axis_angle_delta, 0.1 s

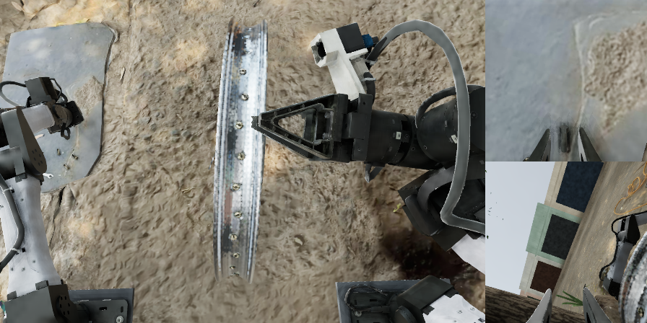R 217 -34 546, 11 99 13, 33 9 -94, 29. L 556 515 -92, 43 21 -88, 44 -90 0, 25. Camera 60 -1 870, 33 -2 -94, -3 -100 1

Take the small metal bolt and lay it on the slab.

right position: 0.0 0.0 0.0; rotation: 0.80 -0.17 0.58 0.1; gripper: 3.0
left position: 0.1 -0.1 0.4; rotation: -0.99 0.12 -0.11 0.4; gripper: 2.6
